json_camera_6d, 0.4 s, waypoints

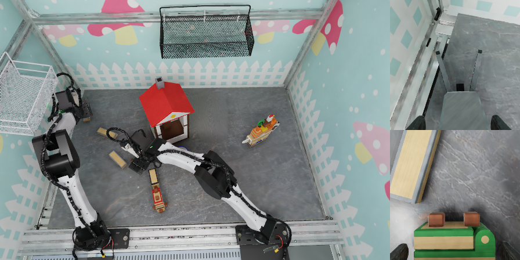R -244 133 1036, -45 27 85, 43 -77 48, 91. L -549 -95 1129, -21 -18 96, 96 -24 17, 63. Camera 986, 2 -51 -86
{"right": {"position": [-0.244, 0.133, 1.036], "rotation": [-0.783, -0.579, -0.229, 0.429, -0.768, 0.475], "gripper": 0.091}, "left": {"position": [-0.549, -0.095, 1.129], "rotation": [-0.204, -0.952, -0.228, 0.955, -0.244, 0.165], "gripper": 0.063}}

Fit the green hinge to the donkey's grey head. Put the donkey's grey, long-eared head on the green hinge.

{"right": {"position": [-0.246, 0.130, 1.033], "rotation": [-0.779, -0.581, -0.237, 0.429, -0.769, 0.474], "gripper": 0.092}, "left": {"position": [-0.548, -0.096, 1.128], "rotation": [-0.205, -0.950, -0.235, 0.956, -0.246, 0.162], "gripper": 0.064}}
